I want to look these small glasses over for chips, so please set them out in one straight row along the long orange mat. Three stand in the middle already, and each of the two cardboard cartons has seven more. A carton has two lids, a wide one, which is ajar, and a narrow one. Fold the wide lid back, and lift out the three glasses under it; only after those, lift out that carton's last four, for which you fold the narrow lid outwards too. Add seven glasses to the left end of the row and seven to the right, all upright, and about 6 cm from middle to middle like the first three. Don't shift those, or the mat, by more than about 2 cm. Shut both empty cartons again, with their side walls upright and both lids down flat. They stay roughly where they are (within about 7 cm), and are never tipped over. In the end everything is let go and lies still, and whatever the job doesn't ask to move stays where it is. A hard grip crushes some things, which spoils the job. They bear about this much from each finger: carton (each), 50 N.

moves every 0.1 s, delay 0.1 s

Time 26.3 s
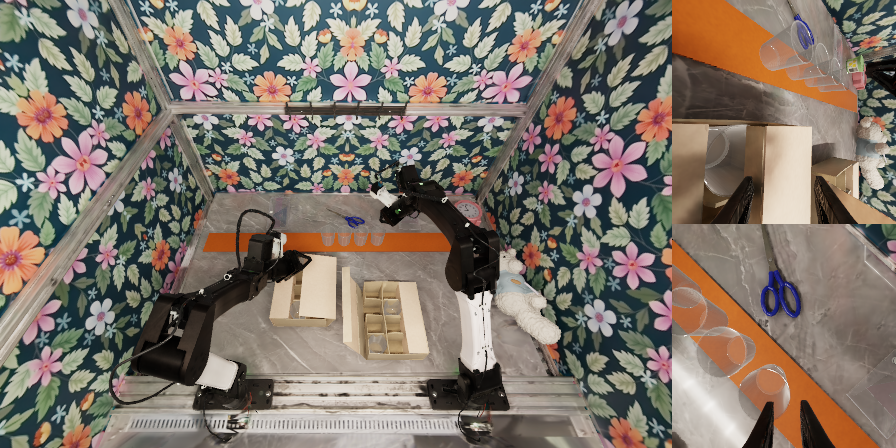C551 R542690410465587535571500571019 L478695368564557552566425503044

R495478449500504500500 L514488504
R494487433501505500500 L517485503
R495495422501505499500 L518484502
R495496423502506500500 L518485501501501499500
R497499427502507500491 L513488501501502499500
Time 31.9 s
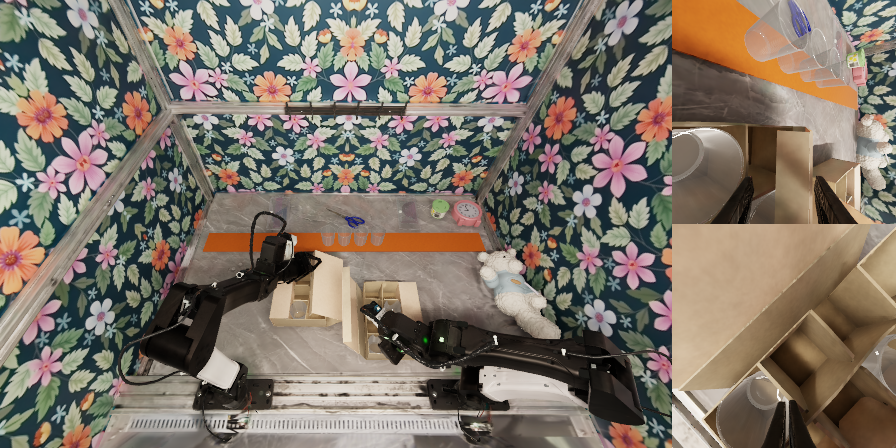C551 R532704312465586537570498571003 L486698368565557550565424501044

R502508492496497498500
R506499493495498496500
R510490495495499494498
R510474495494499493498
R507457495495499494498
R503443496496498497498
R504439496497498498498
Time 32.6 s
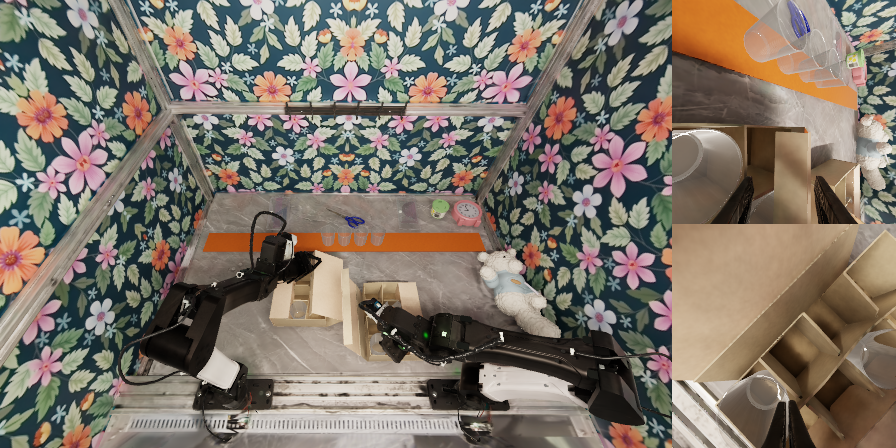C551 R533696311469589534570497571003 L486698368565557550565424501044

R501439496498494500498
R497439498499491502498
R498455524500488503498
R501471549502487504498
R510491569502490503498
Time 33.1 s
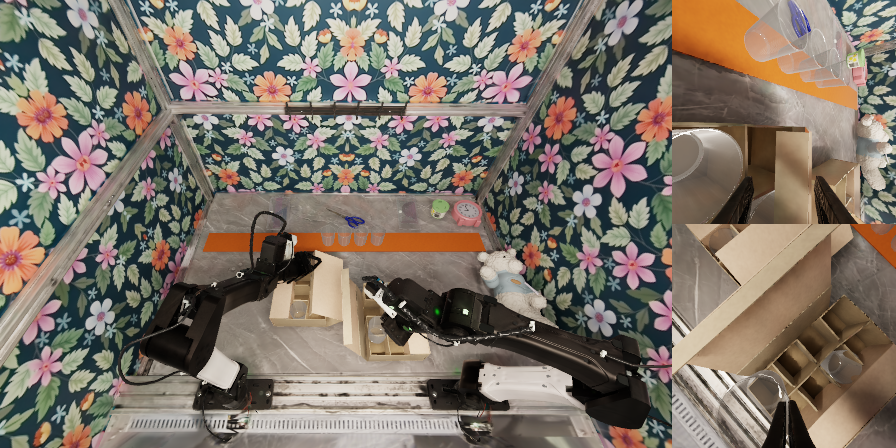C551 R531674317464587534568500573003 L486698368565557550565424501044

R510498573503489503498
R508497574504489505498
R506494577505490506498
R507493577505491506498
R508493578505492506498
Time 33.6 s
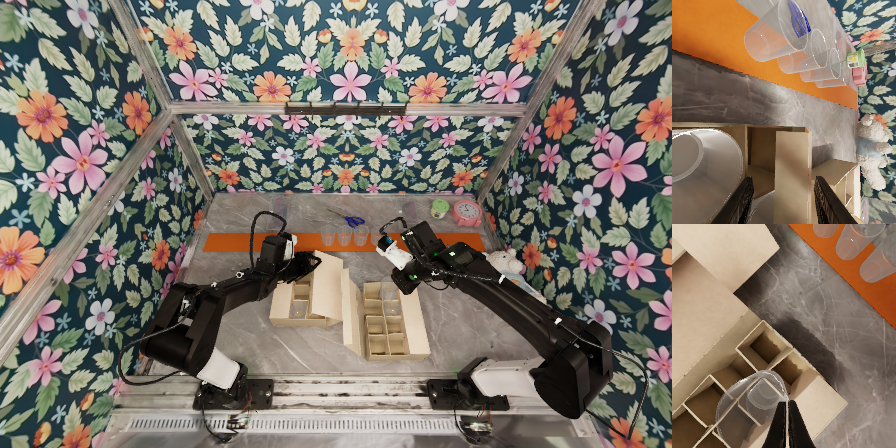C551 R542681348469590532571500571003 L486698368565557550565424501044

R510493576504492505498
R511493575503493505498
R512492574501493504498
R513492571499493504498
R514491572500494504498
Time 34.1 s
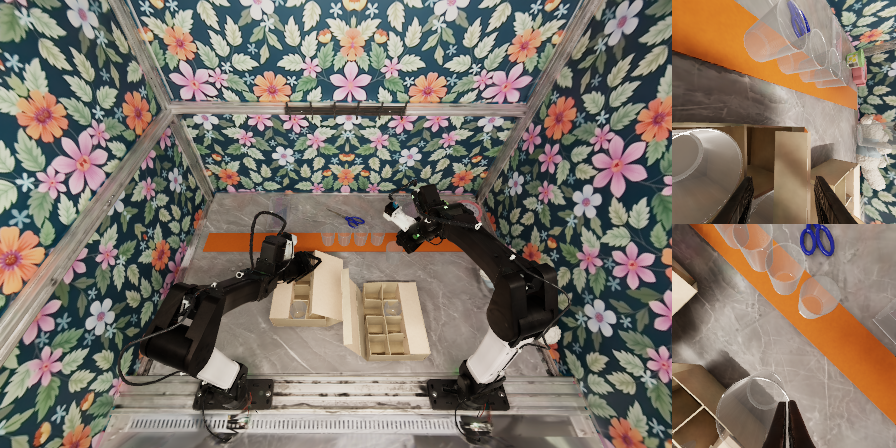C551 R551684381468589532571500570003 L486698368565557550565424501044

R514491573501495504498
R510501556502496504498
R506511538501497504498
R500510511499496504498
R497500504500496504498
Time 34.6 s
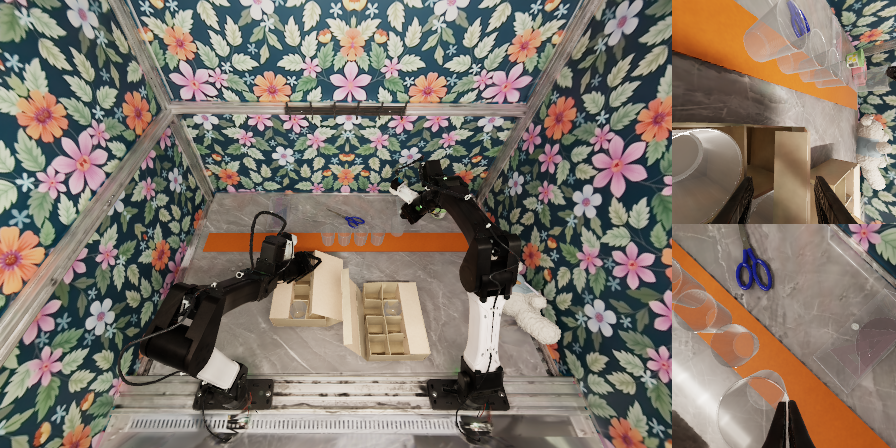C551 R559688408469589534572499569003 L486698368565557550565424501044

R494490502502496504498
R494486502503496504498
R494486502503496504498
R494486502503496504498
R495488502502497504498
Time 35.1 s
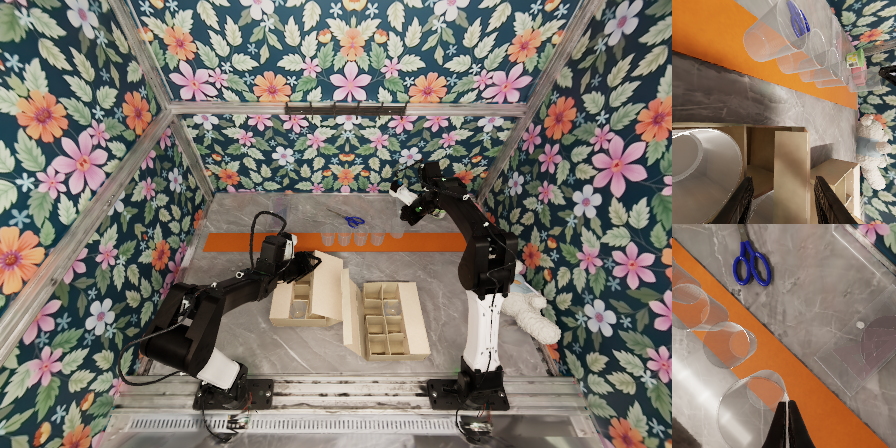C551 R559689408468589533571500570003 L486698368565557550565424501044

R497492500501498503498
R498496499
R499500497
hold
hold
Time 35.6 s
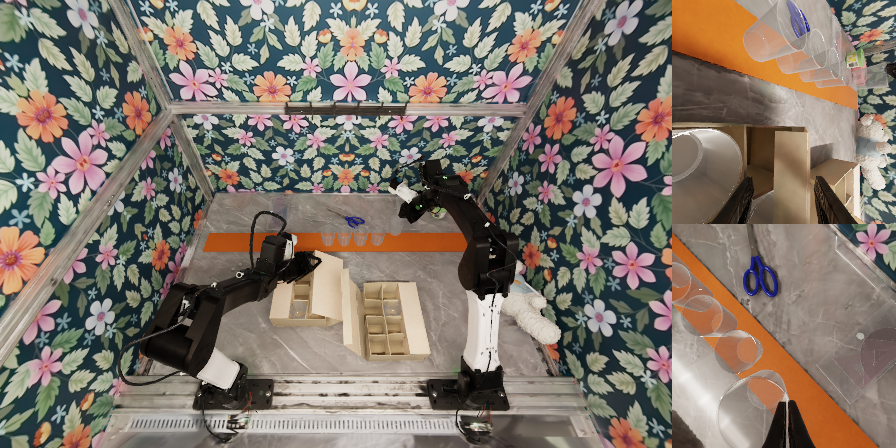C551 R557687408464587534569501572003 L486698368565557550565424501044

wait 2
L500500500500500500495
L500500500500500500495
L500501500500500500494
L500500500500500500494
L500500500500500500494
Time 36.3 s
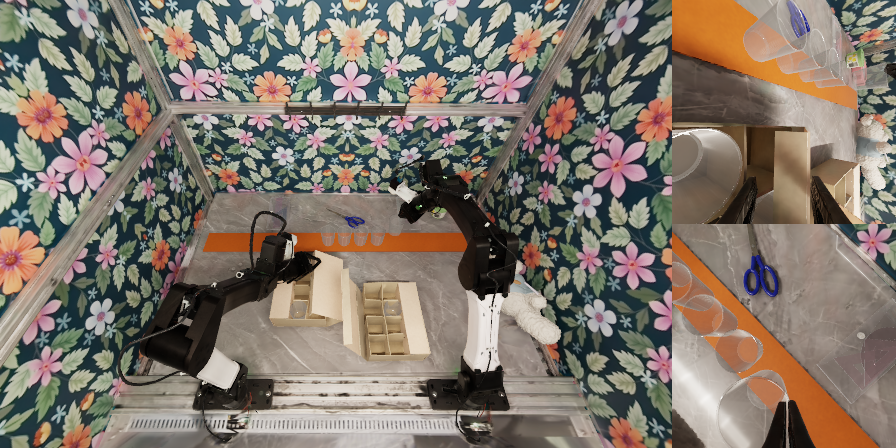C551 R557687408464587533569501572003 L486698368565557550565424501036

hold
hold
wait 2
L500500500500500500495
L500500500500500500495
L500501500500500500494
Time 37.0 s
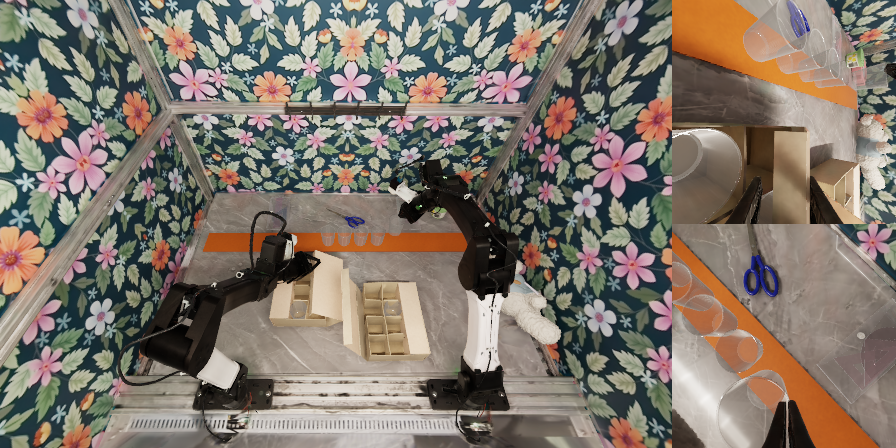C551 R557687408464587533569501572003 L486697368565557550565424501031

L500501500500500500494
L500502500500500500494
L499502500500500500494
L499503500500500501494
L499503500499500501494
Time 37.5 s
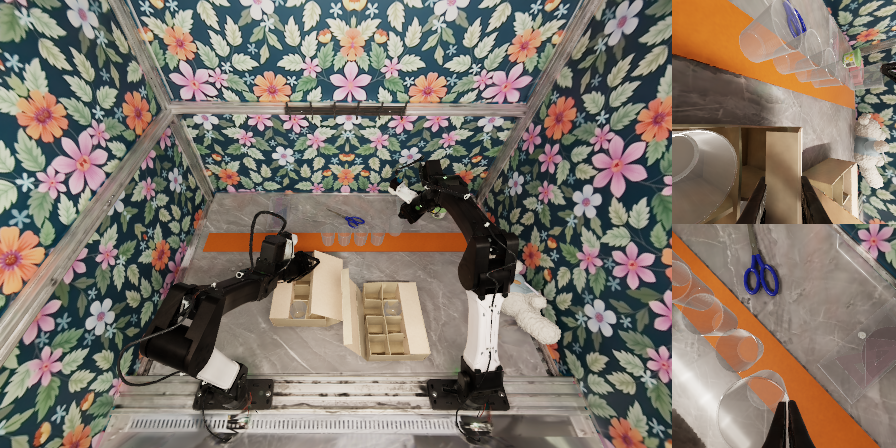C551 R557687408464587533569501572003 L486697368566556550564424500022

L500503499499500501495
L499503500499500501495
L495509498497498503507
L492514496495497505500
L491510493494496516500
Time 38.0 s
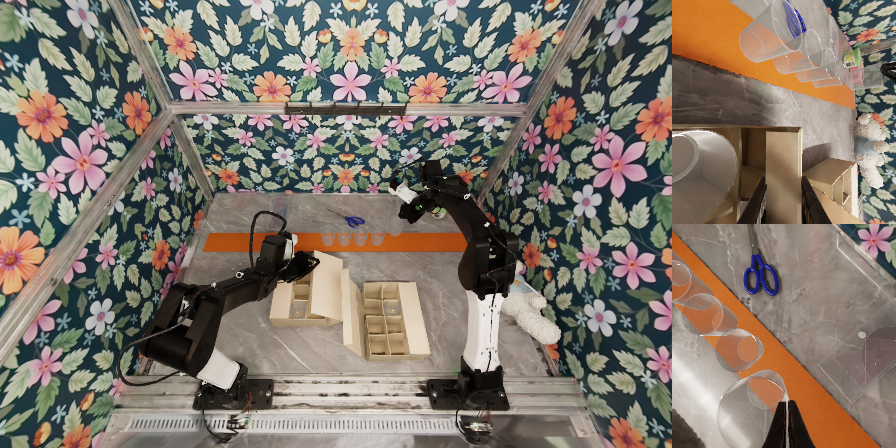C551 R557687408464587533569501572003 L486697368566556550564424500022

L490505490493495526500
L490495490494494535500
L488488491496494539500
L487486492497494539500
L487484493499495538500
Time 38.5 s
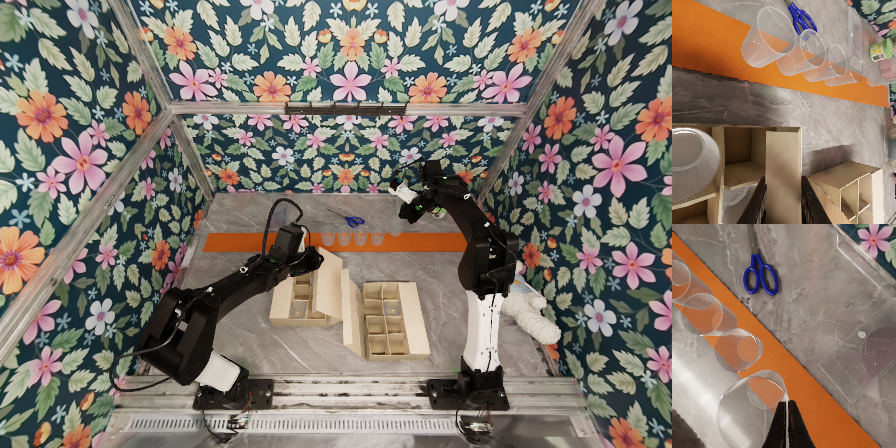C551 R557687408464587533569501572003 L489691368548571551583445499022

R500498503502500500498 L488487494499495537500
R500496505 L490491495499495538500
R499508510504500500498 L493496495499495538500
R499518514505500501498 L493495495500495538500
R499530512503500501498 L494496496501496538500
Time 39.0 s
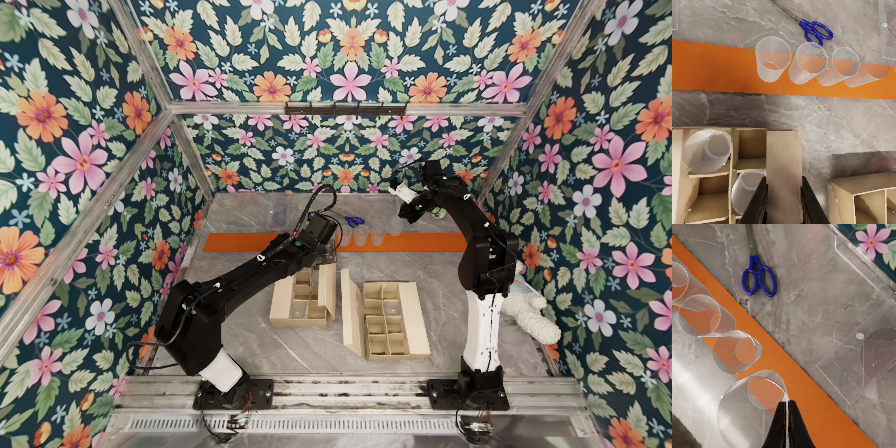C551 R557688409464587534569500572003 L494681368517582555598481498020

R500535508 L495495496501496539500
R499531506501500500498 L498497496501497539500
R500527504500500500498 L501497496502497538500
R500520505 L504498498503498533500
R500518504 L508498499503499529500
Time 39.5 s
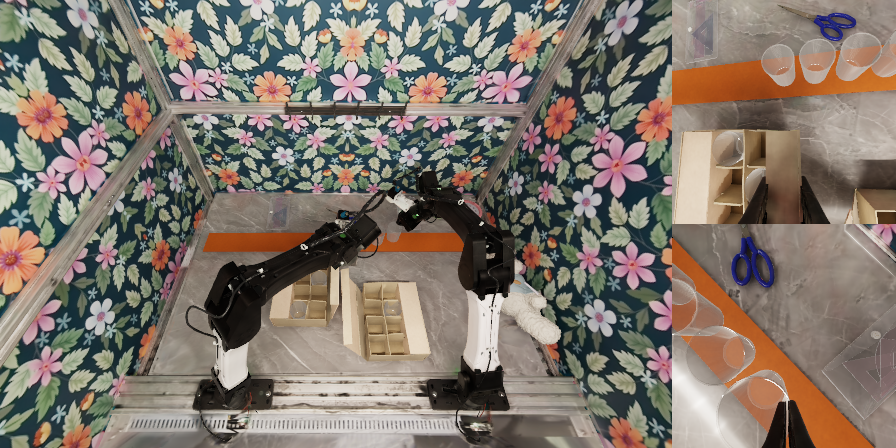C551 R557698409464586535569500572003 L502680368482580557597525496020

R500519501 L505499500503499518500
R501519498498500500498 L503498501503500509500
R501514499 L497497501503499505500
R500509500 L496496502503499503500
R501508499497500500518 L496497501502499504522
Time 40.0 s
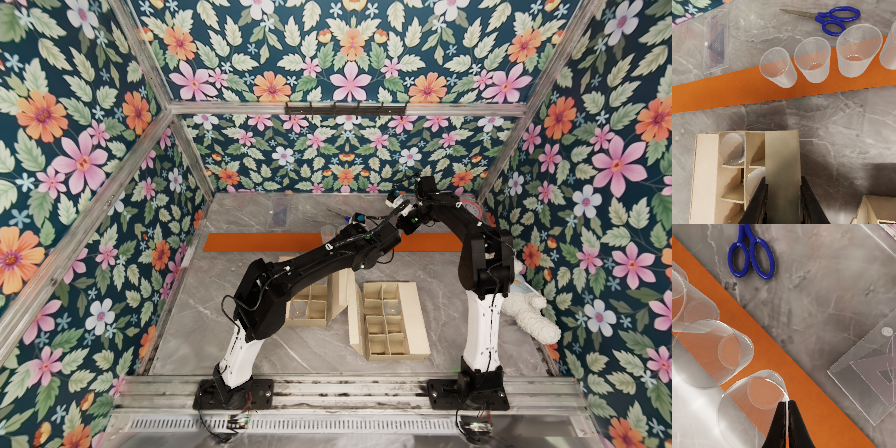C551 R557702408464587534569500572003 L506681368474577558594535495020

R501509495496500500518 L497498500501500504522
R502497492494500499513 L506486499498506498494
R502485490492500499500 L514475499496511494494
R501467494494500499500 L514467498493524489494
R501454500498501500500 L510462498491534486494
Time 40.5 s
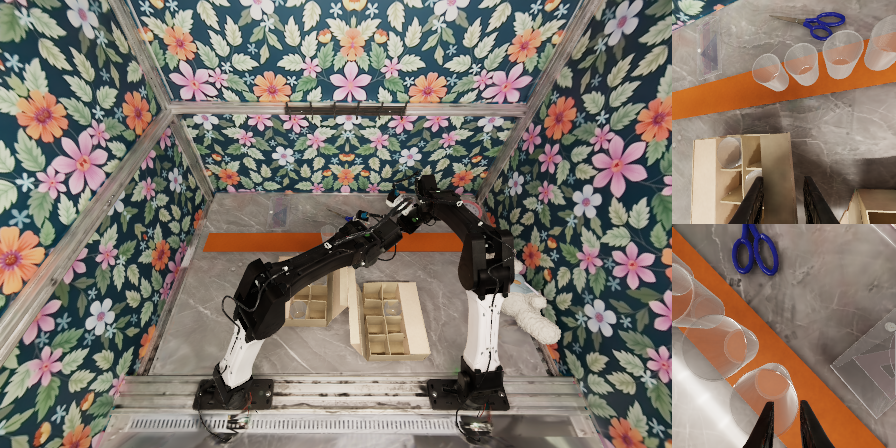C551 R557699407464588532569502572019 L509678368481579558594532487030

R498457493500502500500 L495466494490540485494
R495464483501502500500 L487471495490542485494
R490478460500503500500 L473487495492544486494
R485488443501504501500 L465499496494545486494
R480498429499504500500 L457520500497538488494
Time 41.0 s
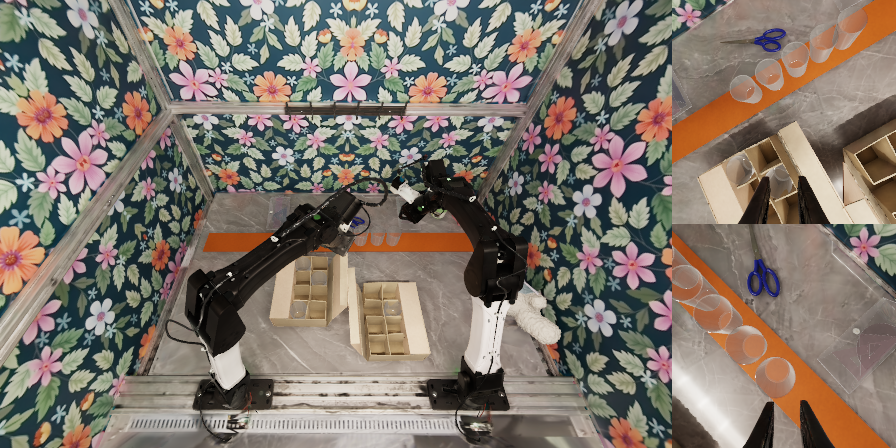C551 R556683402465586536571499571019 L500666368519586547583511446020

R479500431500504501500 L457532505500531489494
R481502437501505501492 L476549504501519492495
R483506438501506500492 L492559504502509494500
R482510438500507500495 L502553501502504496500
R481513438500507500500 L504544500501503496500
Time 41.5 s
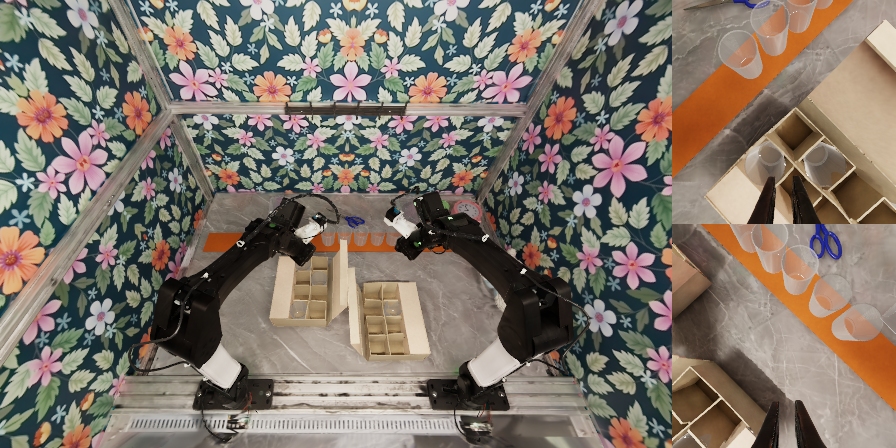C551 R548682369465587535571500570012 L481686368533588534570501428013

R482516438500508500500 L500530503501501497500
R483518439499509500500 L495526502498500498500
R481517440500508501500 L496519500497499499500
R478516442501506502500 L497513500497499499500
R484522459501503501500 L500509498
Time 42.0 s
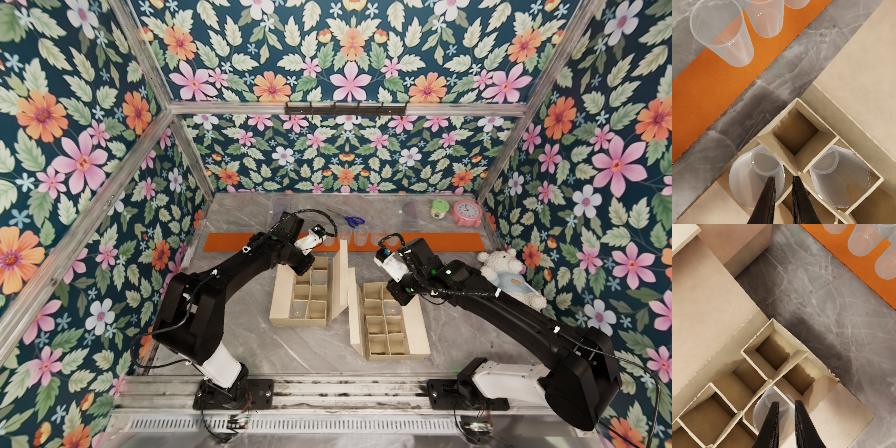C551 R538688338465587535571500570012 L481696368535587534568501427013

R491528476501501501500 L500509497
R503529495500503499500 L500509497497500499500
R509526502499503497500 L500509497497500499500
R506513506 L499508497497499499500
R502505507 L499506498
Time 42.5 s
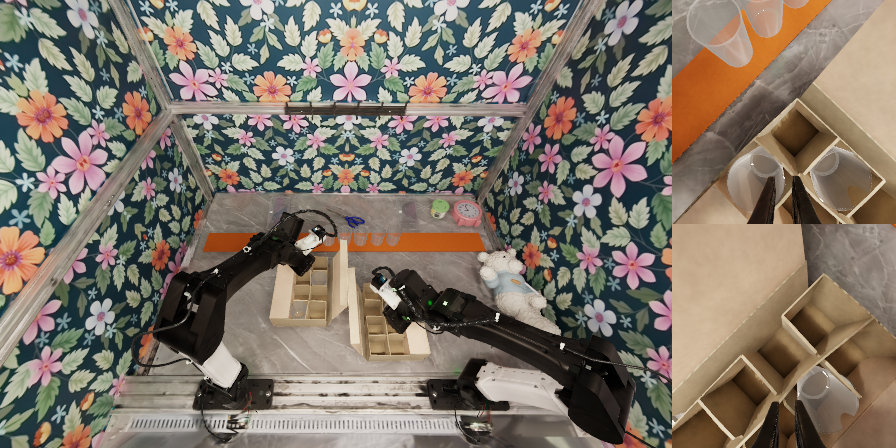C551 R537698327465587533570501571012 L481697368535587533568501427013

R500504505 L499503499
R500504503
R500504503
R501505502
R501505502
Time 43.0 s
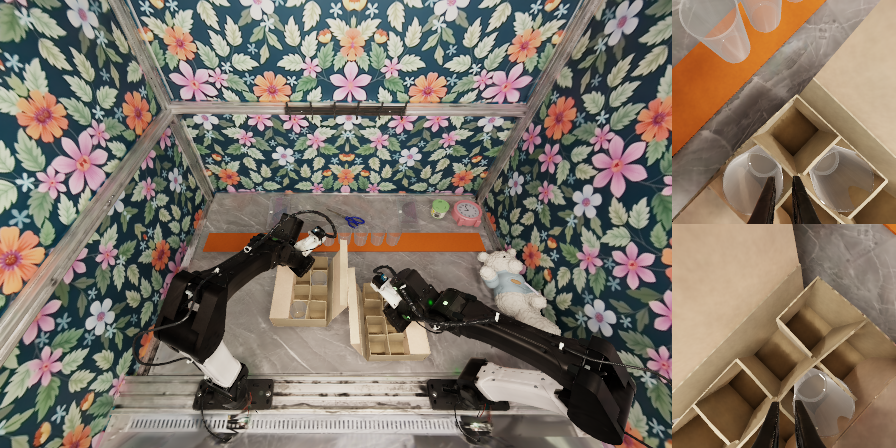C551 R537698328464587534571501571012 L481698368536588533568499427013

R501505502
R501503501
hold
hold
hold
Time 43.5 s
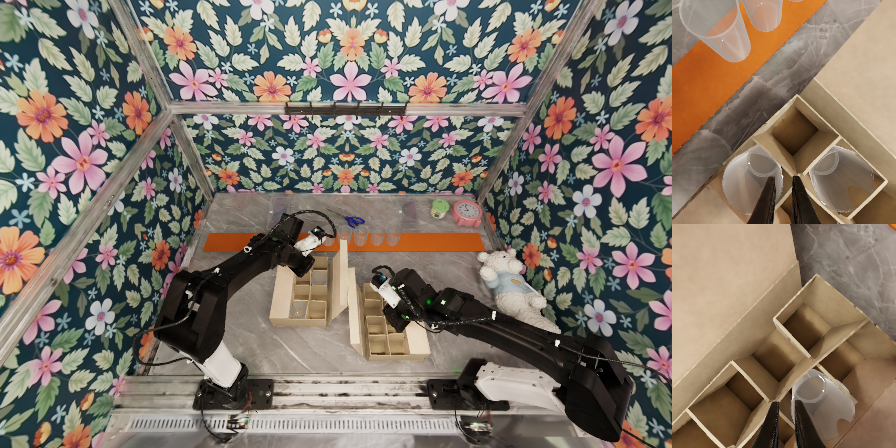C551 R537699329465587534571500570012 L480698368536588532569499427013

R503503503501501501500 L498503502501500500500
R505506507501503502500 L496506504502499499500
R504509506501503501500 L497509504
R500507503 L499510503
R497507501 L501508502
R498508500 L502506502501501500500
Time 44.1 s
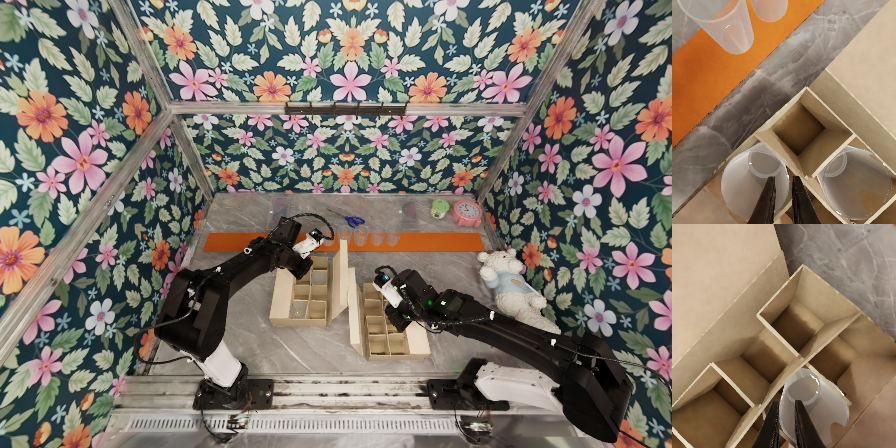C551 R539702330467587536573500568012 L479702368535588533570499428013

R499507499500500501500 L502504501
R499506499499500500500 L501504500500501500500
R499503499 L501503499
R499503499 L500503498
R499503499 L501503499
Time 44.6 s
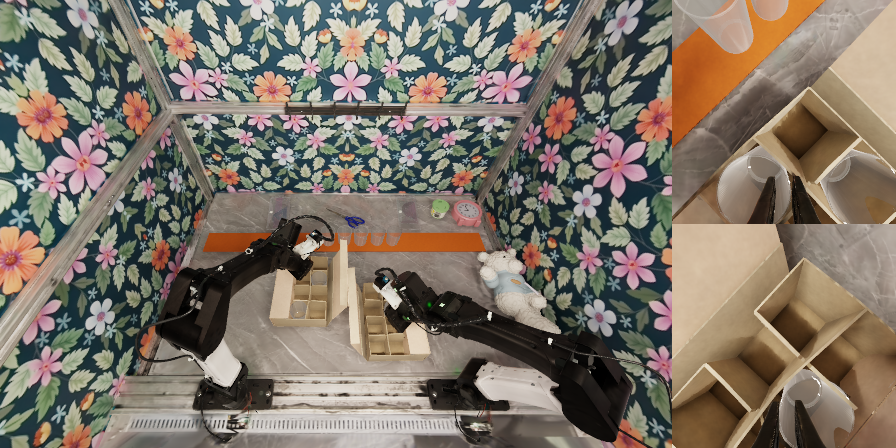C551 R539703330467587536573500568012 L479703368536587534570499428012

R499503499 L501503498
R499503499 L500503499
R499503499 L501503498
R499503499 L500503498
R499503499 L500503499
R500504500 L499503500
R501504501499501500500 L498503501500499501500
R503505502 L496504502
R504506502499502500500 L495505503
R503505500499501500488 L495505502499499501488
R503505499499501500488 L496505501499499501488
R507506499499502498495 L496503499499499502500
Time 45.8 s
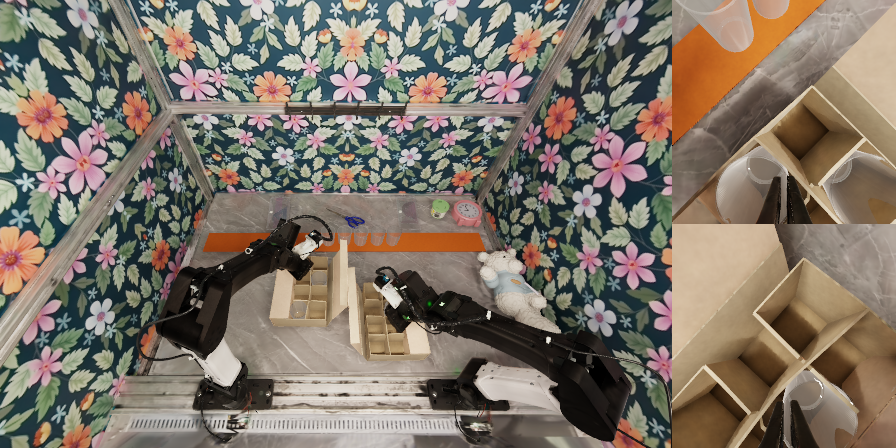C551 R539704331465587535573502568006 L479704369537587533570498429005

R509507497498502497495 L494505497498499503500
R508499494497501495495 L496496493496499504500
R508491492495500494495 L497488490494500504496
R507474493495500493495 L497471491493500505496
R504458496496500494496 L498454495494500504496
R503444498498500496497 L498442496496500503497
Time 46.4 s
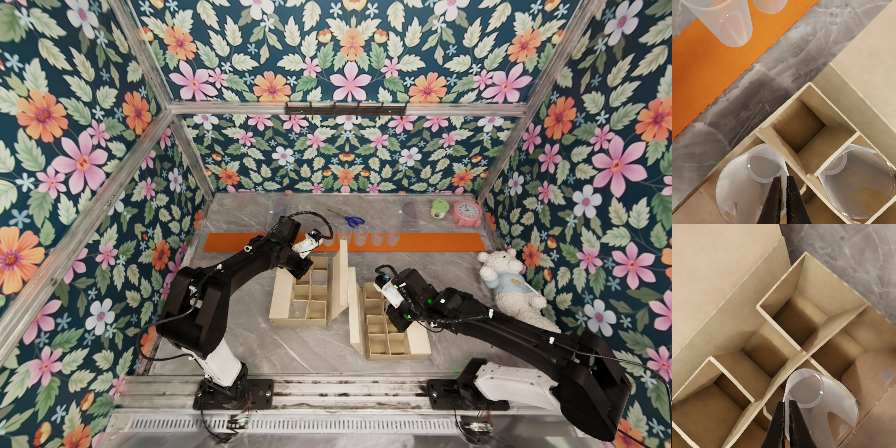C551 R540701330468589532574501568004 L478701368535589529570496429004

R504439497498500497497 L498436495498500502497
R501438499500497500497 L499433499501501501497
R497437503502494502497 L502429506504501500497
R502458528504492503497 L506454531506501499497
R509480553505491504497 L510486553505502499497
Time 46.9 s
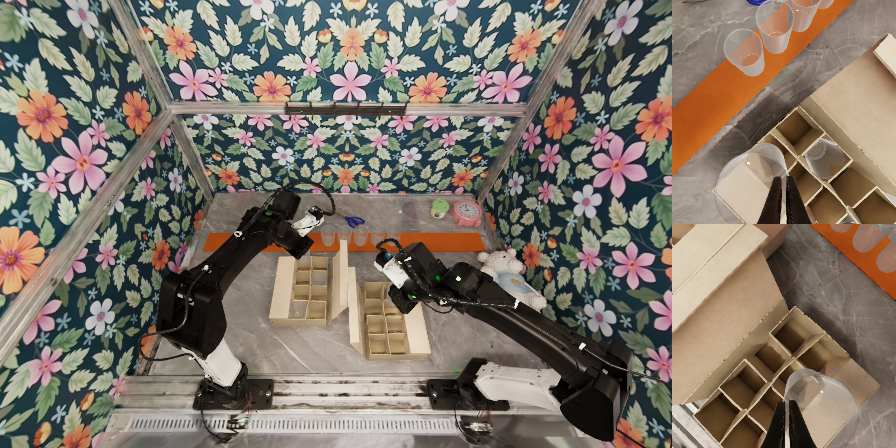C551 R538677334467587535572500569004 L480678372535588531570497429004

R520503568503494502497 L510515569
R520510572502493502497 L510523577500501501497
R517503572503493503497 L509515562503501500497
R516497575504493504497 L508507544505501499497
R517493574504494504497 L505498520505501499497
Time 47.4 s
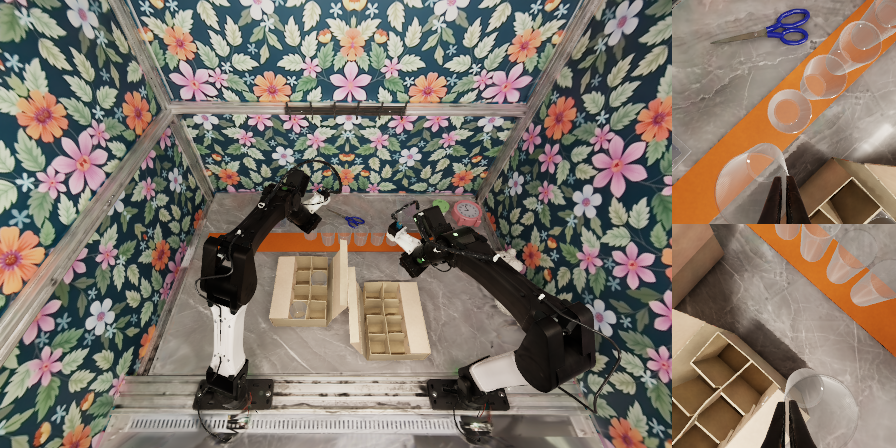C551 R551683360470590532574501567004 L484688398534589530571496430004

R518492573502494504497 L503491512505501499497
R519490575503495504497 L503486509505501499497
R519489577503496504497 L502484508505501499497
R514500557503497504497 L502484507505501499497
R508511538501498503497 L502485507505501499497
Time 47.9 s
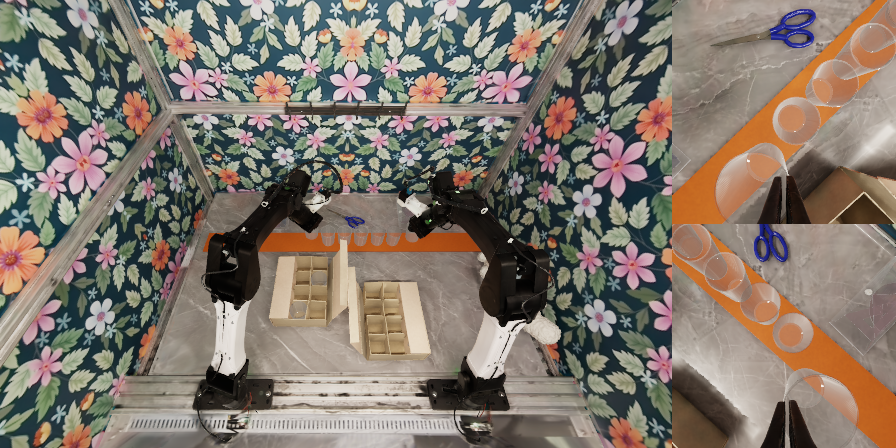C551 R563684395470588536575499566004 L485690400534589530571497430004

R500511512499498503497 L501488505504501499497
R495501506500498503497 L501491504503501499497
R492490504503497504497 L501494502
R492486504503497504497 L500495501
R492486504503498504497 L500496500
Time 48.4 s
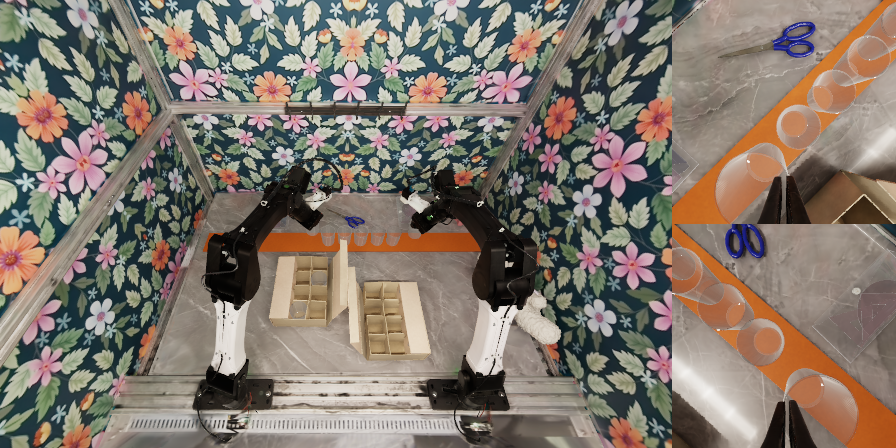C551 R567690400470589534575500566004 L485687402535588532570498429004

R492487503503498504497 L500497500
R493489502502498503497 L500497500
R495493500 L500497500
R497494500 L500497500
R498497499 L500497500
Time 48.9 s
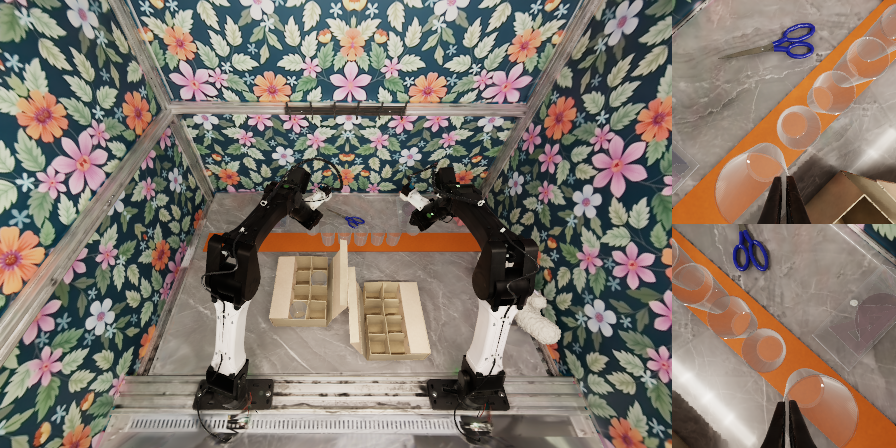C551 R565687401467587536574501567004 L485687402535588532570498429004

R499499498 L500497500
R499499498 L500498500
L500498500
L500498500
L500498500
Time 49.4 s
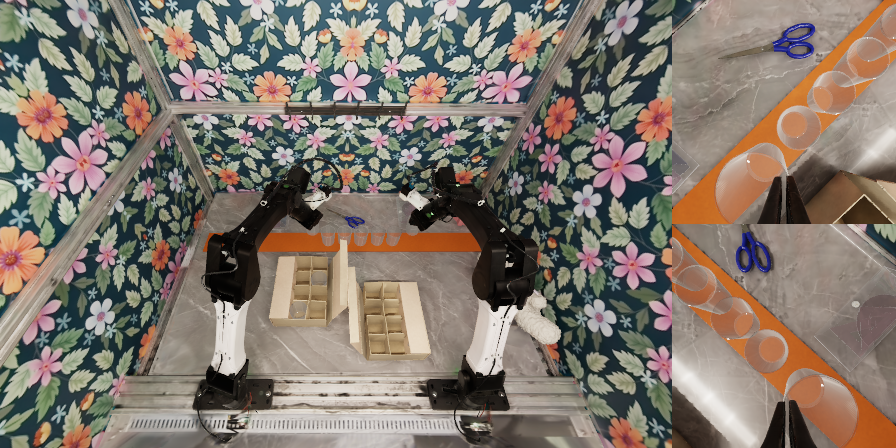C551 R565687401466587535574501567004 L485687402535588532570498429004

L500498500
L500498500
L500498500
L500498500
L500498500
L500498500
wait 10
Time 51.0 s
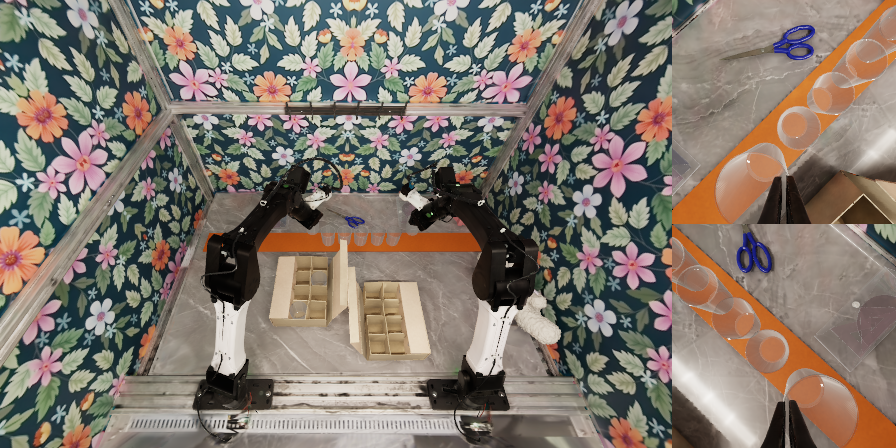C551 R565687401466587535574501567004 L485686402535588533570498429004

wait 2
R500511507503501500497 L501511505502500500497
R499522514505500500497 L501521512505500499497
R499534511504500500497 L499534509504500499497
R499541508502500500497 L497544503501500500497
R499539504500500500497 L497539499499500501497
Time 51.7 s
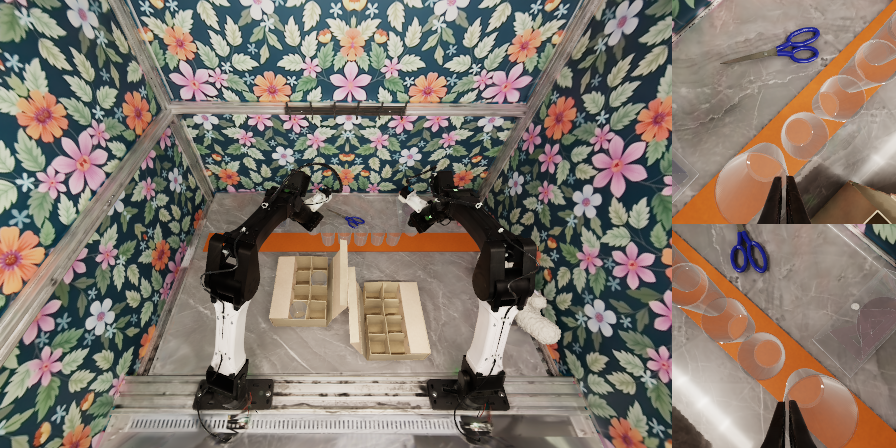C551 R565692402467586538574499567004 L485692403536586535570500429004

R499535503499500500497 L498531499499500501497
R500529503 L499524500
R500528501 L499524498
R500528498497500500497 L498524495497500501497
R500528497496500500497 L497524493497500501497
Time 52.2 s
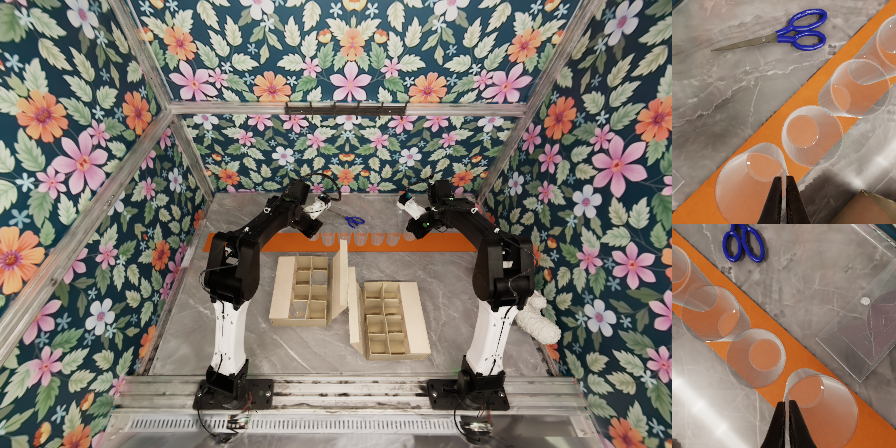C551 R565698402467586539574498567004 L485699403536586536570500429004

R500524497496500500497 L497521493496500501497
R500522498496500500497 L497519493496500501497
R501522495495500500517 L497516492495500502517
R501523492493500500517 L496517490494500502517
R501511489491500499513 L495505487492500502513
